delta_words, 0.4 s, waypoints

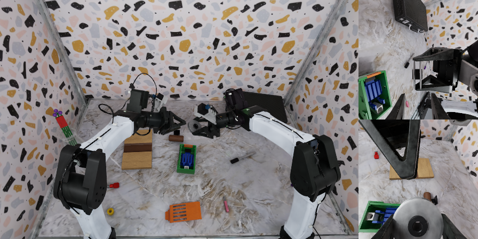R 86 648 540, -85 51 15, 7 -16 98, 59. L 21 626 528, 88 40 25, 45 -88 -16, 35. Camera 848, 2 75 66, 100 -3 0

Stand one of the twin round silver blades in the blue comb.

R down 1 tipaway 0 close 41 L right 35 down 16 away 11 tipleft 1 close 1
